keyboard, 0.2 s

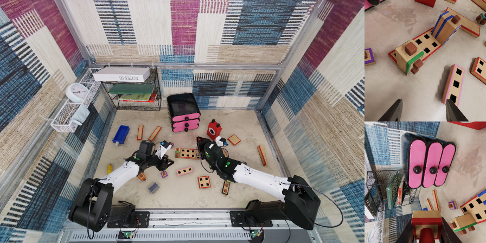R 97 713 441, -31 36 88, 23 93 -30, 31. L -69 826 383, 69 64 34, 61 -28 -74, 52. Camera 911, 1 78 63, 100 -1 0

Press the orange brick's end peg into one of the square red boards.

R> x31 L> a37 r3 w5 k13 q14 j3
